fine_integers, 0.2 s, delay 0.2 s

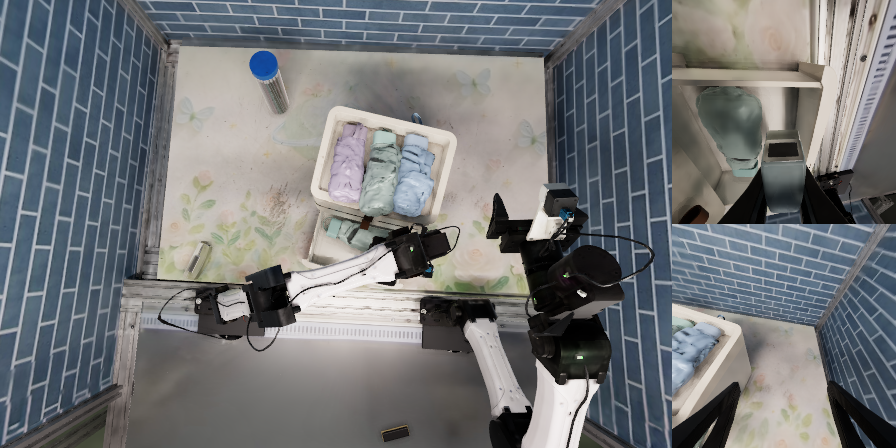R 247 -301 356, 91 -2 -41, 6 -98 17, 88. L 121 -68 115, -10 11 -99, -98 14 12, 27. Camera 124 24 926, 11 1 -99, 5 -100 -1
24729,-30134,35603,25360,2235,16397,8811,12136,-6791,11482,20405,-23700,-2337,2676

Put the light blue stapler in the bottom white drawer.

24728,-30134,35597,25352,2250,16390,8838,12039,-7743,11584,20376,-23544,-2464,0
